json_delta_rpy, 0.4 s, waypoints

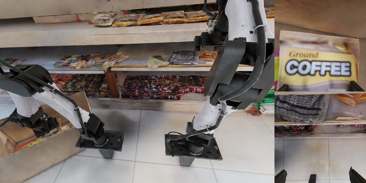R 278 -263 486, 48 -2 -88, -3 -100 1, 92. L 80 586 112, 35 31 -88, 70 -72 2, 72. Camera -264 -36 736, 74 14 -66, 12 -99 -7

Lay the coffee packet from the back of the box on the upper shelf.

{"right": {"position": {"x": 0.1, "y": 0.1, "z": 0.1}}, "left": {"position": {"x": 0.5, "y": 0.4, "z": 14.3}, "rotation": {"roll": 1.5, "pitch": 0.2, "yaw": 0.0}, "grip": 0.71}}
